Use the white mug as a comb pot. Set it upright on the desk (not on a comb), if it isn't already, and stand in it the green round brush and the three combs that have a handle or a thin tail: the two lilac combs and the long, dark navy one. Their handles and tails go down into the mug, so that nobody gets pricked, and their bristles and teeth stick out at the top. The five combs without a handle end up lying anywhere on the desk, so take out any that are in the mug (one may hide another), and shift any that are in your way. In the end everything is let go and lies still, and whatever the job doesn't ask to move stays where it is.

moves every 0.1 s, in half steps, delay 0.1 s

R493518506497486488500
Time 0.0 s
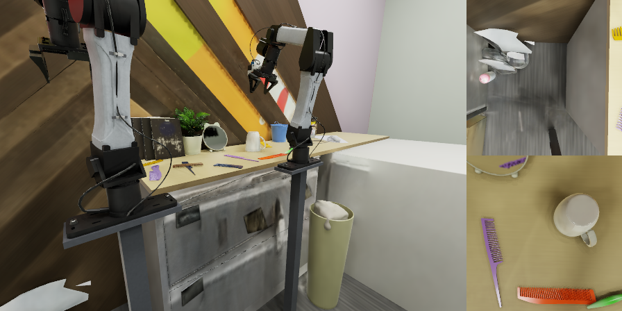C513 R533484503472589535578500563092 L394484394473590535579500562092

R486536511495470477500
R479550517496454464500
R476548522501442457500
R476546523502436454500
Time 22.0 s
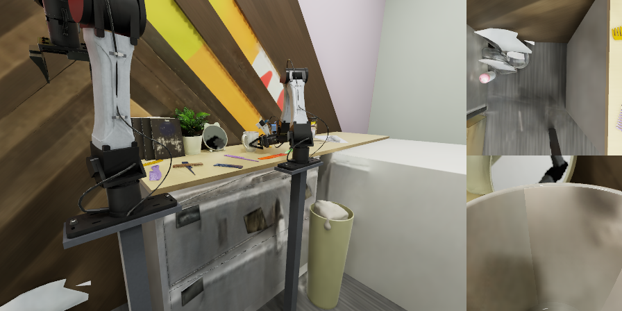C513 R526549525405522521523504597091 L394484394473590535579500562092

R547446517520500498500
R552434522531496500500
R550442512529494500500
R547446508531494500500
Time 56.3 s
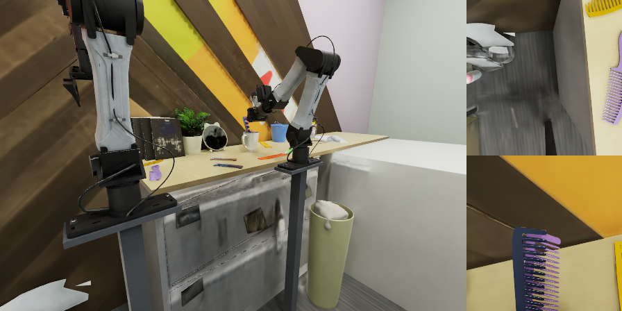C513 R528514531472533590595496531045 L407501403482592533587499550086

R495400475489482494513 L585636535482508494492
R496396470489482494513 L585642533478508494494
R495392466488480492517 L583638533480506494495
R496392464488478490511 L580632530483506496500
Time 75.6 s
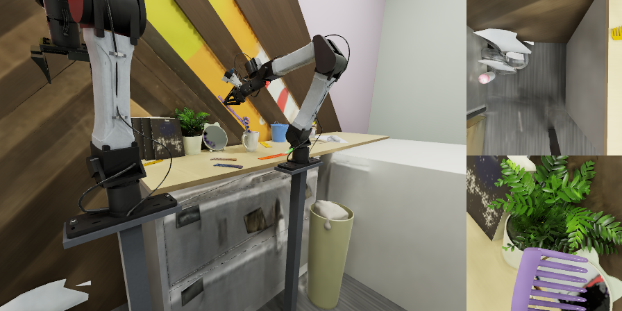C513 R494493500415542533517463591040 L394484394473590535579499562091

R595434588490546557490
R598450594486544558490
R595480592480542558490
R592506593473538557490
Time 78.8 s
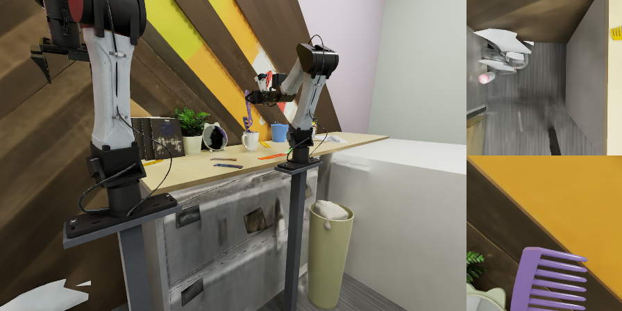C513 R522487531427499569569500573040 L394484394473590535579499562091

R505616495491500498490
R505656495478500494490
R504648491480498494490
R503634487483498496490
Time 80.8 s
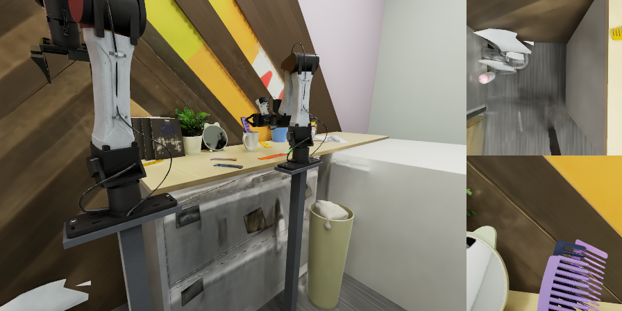C513 R524516529428501569569501572060 L394484394473590535579499562091

hold
R520490500492508502500
R540482497482516502500
R559456508480528504500
R568436520483534506500
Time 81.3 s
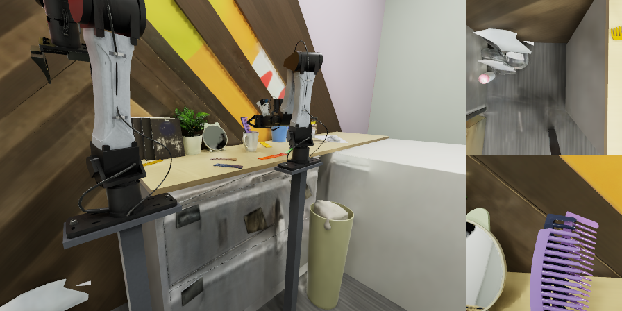C513 R528519528431512571572508569060 L394484394473590535579499562091

R576448529477542507500
R581448534475546505500
R586456531470550502500
R590464530465552501500
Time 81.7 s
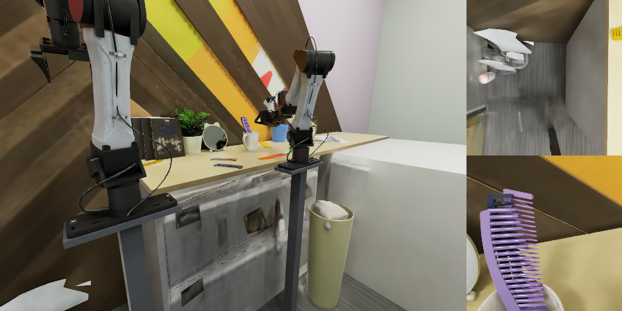C513 R539521528445532577584522550060 L394484394473590535579499562091

R594476529463554498500
R595492531458554497500
R594496529456554493506
R594500529455554491506
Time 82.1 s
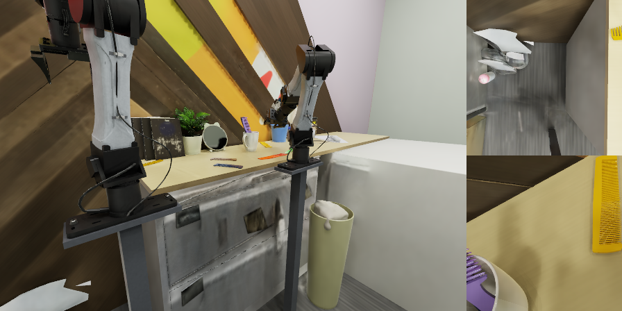C513 R553525528466560573593531518062 L394484394473590535579499562091

R593500525457554489505
R595498525457554489500
R595502523456554487500
R595504523456554485500
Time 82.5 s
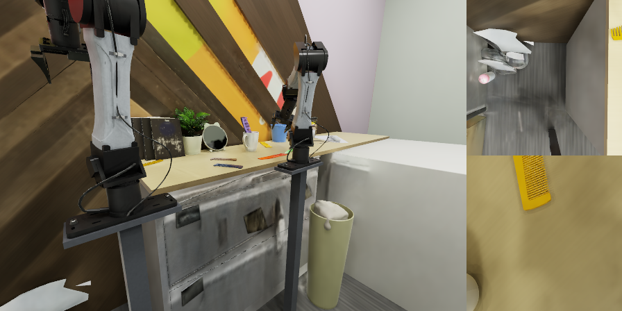C513 R566532527486584552595526485067 L394484394473590535579499562091

R592512517455552483500
R589520514457552483500
R578522512464546483500
R568520512470540486500
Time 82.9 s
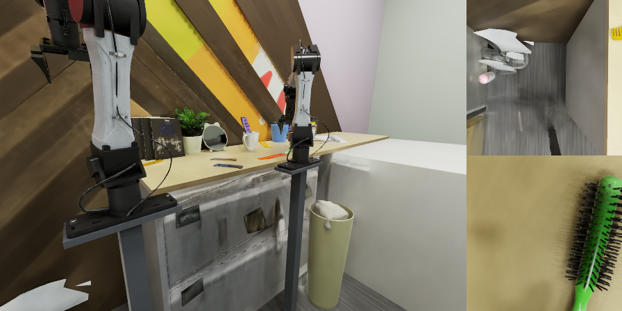C513 R578538526500597522590509457067 L394484394473590535579499562091

R547502517487528488500
R529490520500518490500
R517480521506510490500
R515480521507506492500
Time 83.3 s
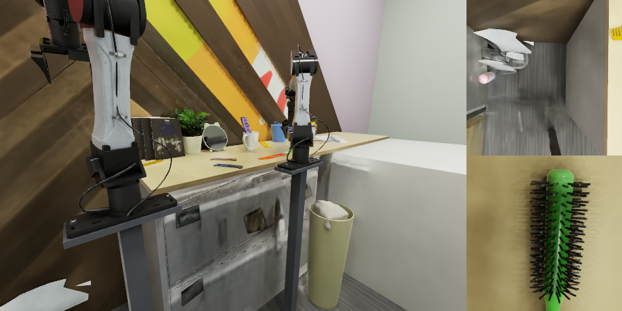C513 R583542525506599510584501446067 L394484394473590535579499562091

R512480520507506492500
R512480520507506494500
R509486514505504495500
R506492507
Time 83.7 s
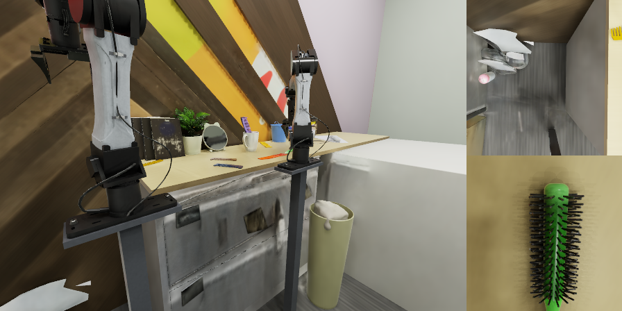C513 R584540527508599512583500445067 L394484394473590535579500562091

R503496503
hold
hold
hold
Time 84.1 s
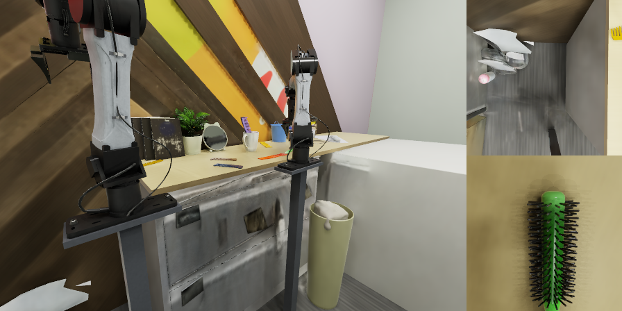C513 R585540527509599512583499444067 L394484394473590535579499562091

hold
R506534499498498500500
R514566497496498501500
R515592493494498501500
R511608477488498503500
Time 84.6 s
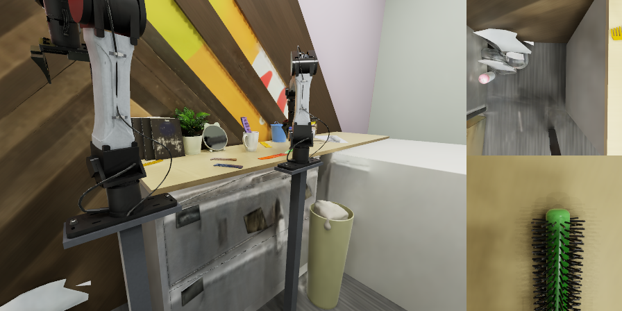C513 R587544530510598515582500443067 L394484394473590535579499562091

R505592476491496504500
R501574477493496504500
R501538487
R501512496498498500500
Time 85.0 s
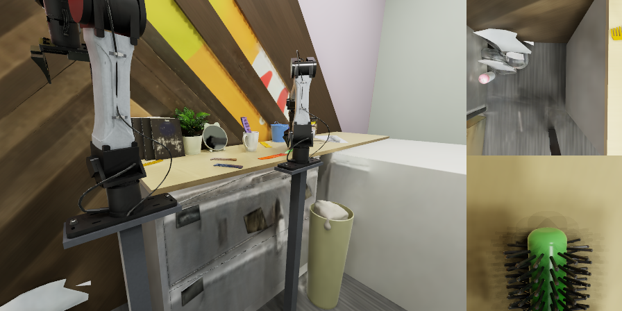C513 R588556530510599512582499442067 L394484394473590535579499562091

hold
hold
hold
hold
R500502498500498502460
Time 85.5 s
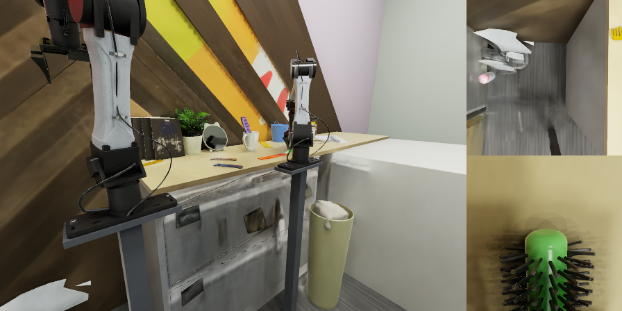C513 R588557529510599512582499443067 L394484394473590535579499562091

R500502498500498502460
R500502498500498502460
R498502498500498502472
R498502498500498502477
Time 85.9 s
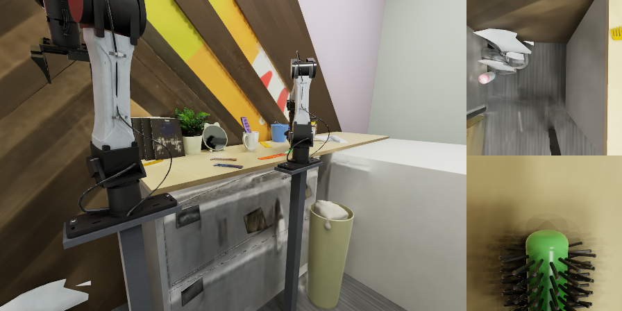C513 R589557529510599512582499443023 L394484394473590535579499562091

R496502499500500502477
R497502497500500502477
R484456503508496500490
R471410506516490499490
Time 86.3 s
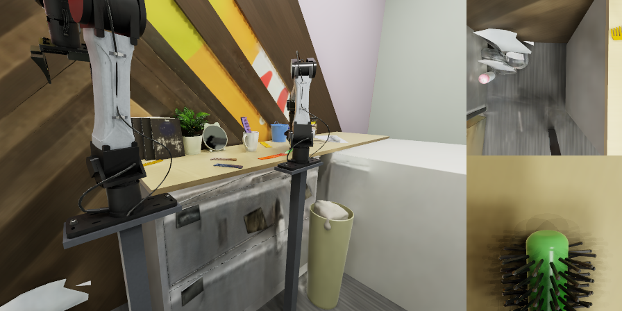C513 R589557530509599512582499443023 L394484394473590535579499562091

R440380507534478495490
R415370512549468491490
R399370505555462488490
R400376499553462489490
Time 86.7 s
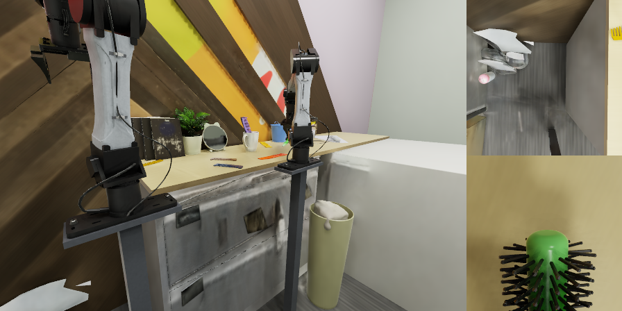C513 R580540531510594532588507453023 L394484394473590535579499562091

R405372498557464488490
R409368497559466487490
R412368492559468487490
R414370490559470487490
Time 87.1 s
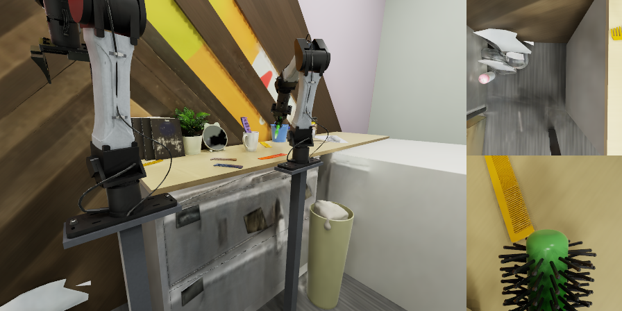C513 R563518532503577564596516477023 L394484394473590535579499562091

R416378489561470487490
R416386491561472489490
R417402493561474489490
R415416496559476487490
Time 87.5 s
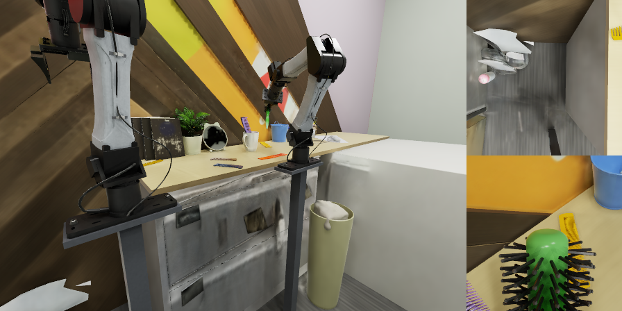C513 R547496532489547588598517503023 L394484394473590535579499562091

R416458502550478485490
R418492507544482484490
R432516506537486484490
R443530502532490485490
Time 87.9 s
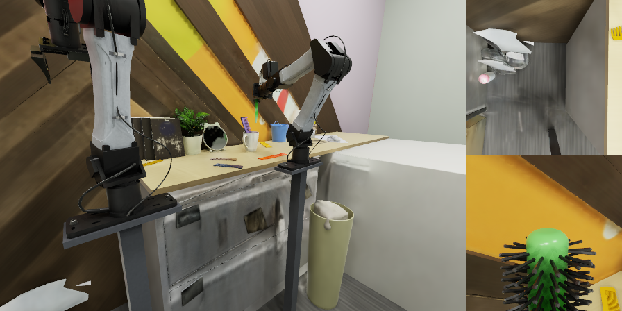C513 R532484534477513596597511522023 L394484394473590535579500562091

R463530498524494487490
R473528498516496490490
R483524497507498492490
R489518496501498494490
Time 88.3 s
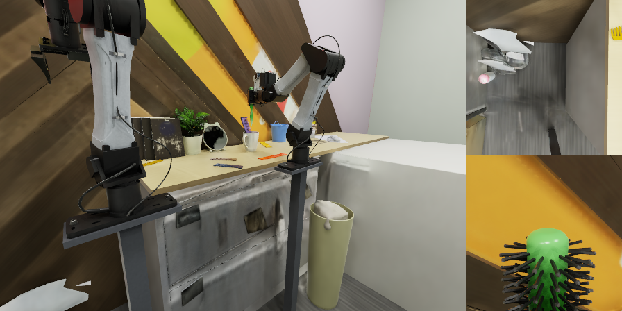C513 R527487535473499596596504527023 L394484394473590535579500562091

R491508496
R491502496
R491502496
R491502496
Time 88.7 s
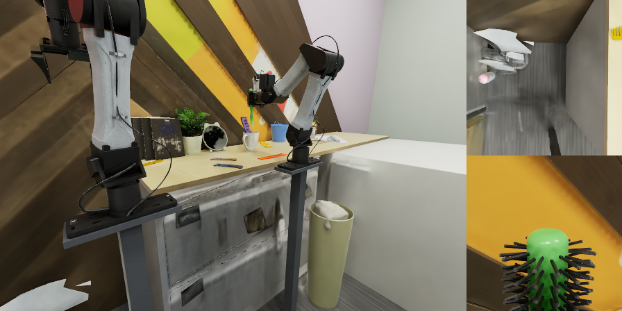C513 R526489535472499596596501528023 L394484394473590535579500562091

R493502497
R498504498
hold
hold
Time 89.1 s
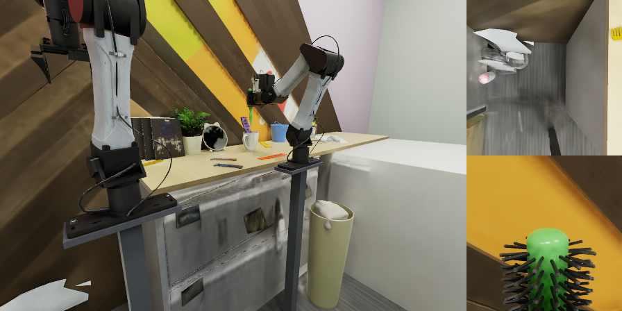C513 R525489534471499596596501529023 L394484394473590535579500562091

hold
hold
hold
R500532498
R501566496
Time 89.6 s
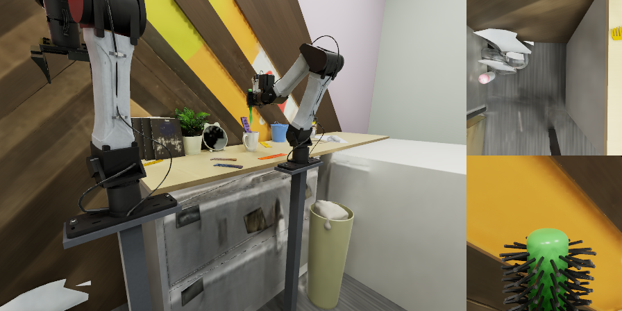C513 R525489534472498596596502528023 L394484394473590535579500562091

R501596494
R503604493493500495490
R503590493
R503584493
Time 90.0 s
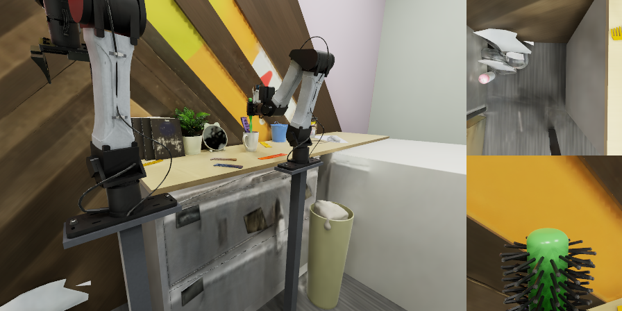C513 R526502533472497596596502528023 L394484394473590535579500562091

R501574496
R499574496
R498548498495500497534
R498524498498500498534
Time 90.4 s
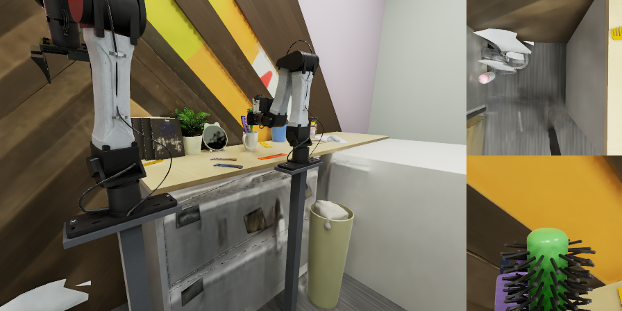C513 R526514532472498596596501528026 L394484394473590535579500562091

R498504500500500500526
hold
R500506500
R500506500
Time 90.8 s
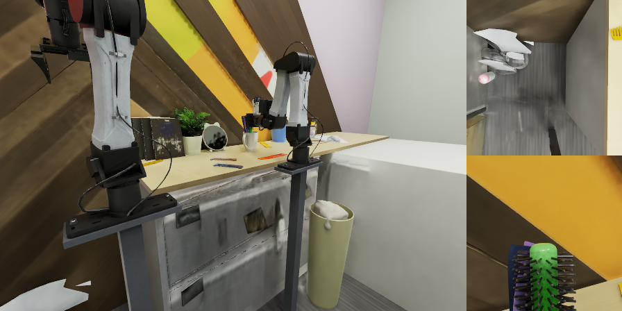C513 R526515532472498596596501528056 L394484394473590535579500562091

R500504500
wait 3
R508482478
R513458456500500502500
R521426434508500507516
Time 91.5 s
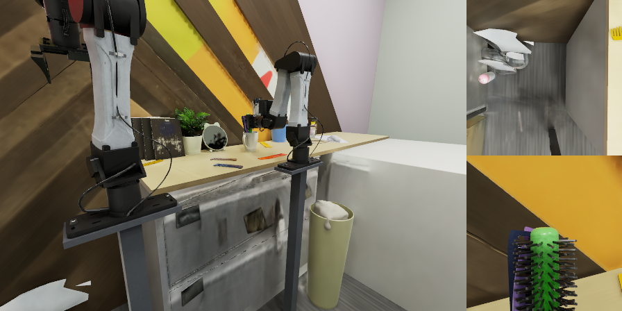C513 R527517530472503596596499528056 L394484394473590535579499562091

R525410427512502508516
R527426427508504507525
R528432431508504507518
R527442443508504507511
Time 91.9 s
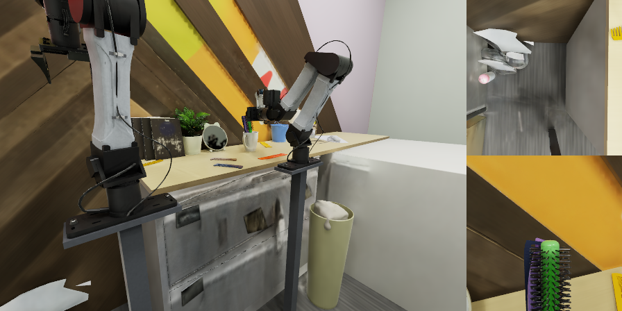C513 R529507517470503595595499530084 L394484394473590535579500562091

R525452454508504507500
R517470476505506505500
R510480490505504503500
R506490499
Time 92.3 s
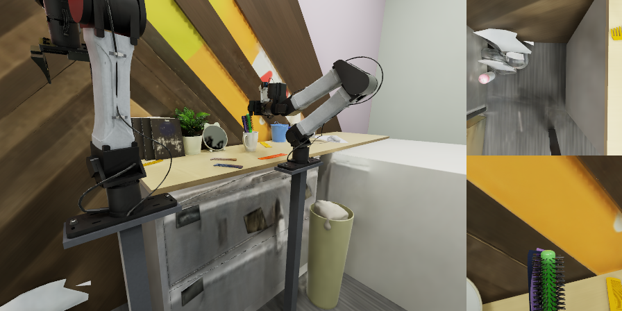C513 R532501510471499596596501529091 L394484394473590535579500562091

R504490499
R504490499
R504490499
R502492500
R502494500
R502494500
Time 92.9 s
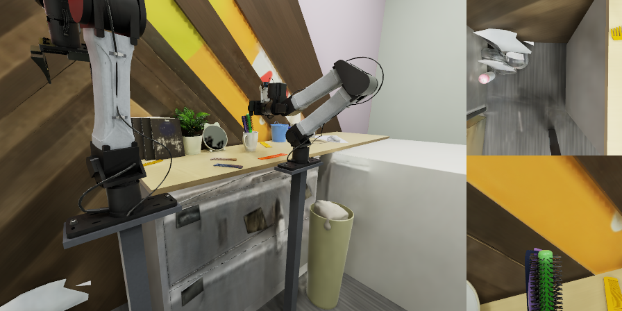C513 R532501510472499596596501529091 L394484394473590535579500562091

R500496500
hold
hold
R500496500
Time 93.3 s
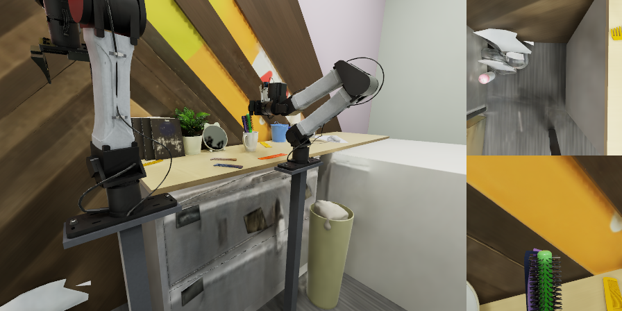C513 R532501510472499596596501528091 L394484394473590535579500562091

R500496500
R500496500
hold
hold
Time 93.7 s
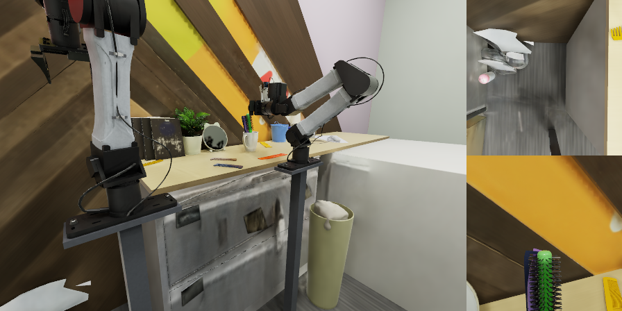C513 R532501510472499596596501528091 L394484394473590535579500562091

hold
hold
hold
hold
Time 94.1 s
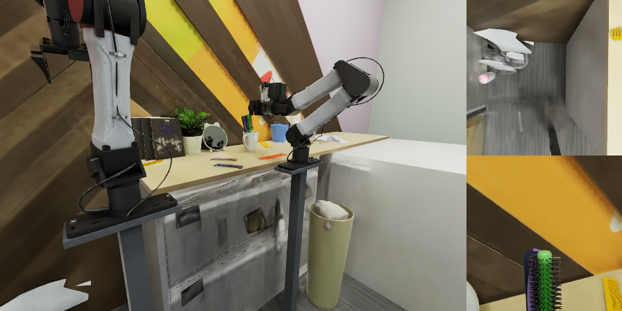C513 R532501510472499596596501528091 L394484394473590535579500562091

hold
hold
hold
hold
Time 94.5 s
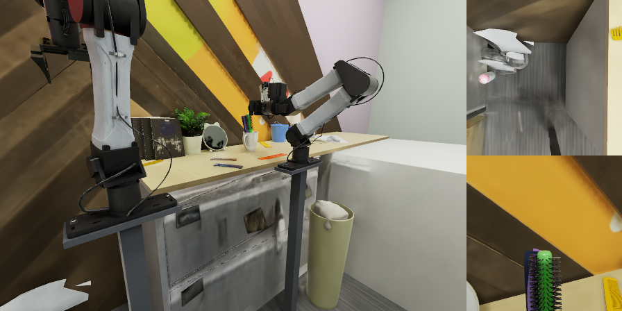C513 R532501510472499596596501528091 L394484394473590535579500562091

done
